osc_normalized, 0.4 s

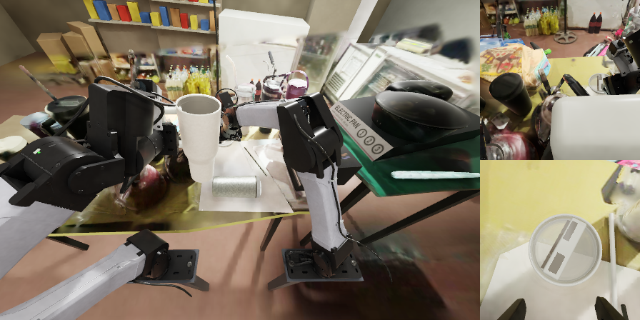R 470 63 87, 55 21 -81, 36 -93 1, 62. L 251 195 297, 89 9 -44, 6 -99 -8, 15. Camera -80 9 567, 65 -1 -76, -1 -100 1

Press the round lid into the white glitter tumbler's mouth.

[0.176, 0.058, -0.086, 0.001, -0.004, -0.004, -0.34, -0.002, 0.002, -0.007, 0.004, 0.014, -0.007, 1.00]
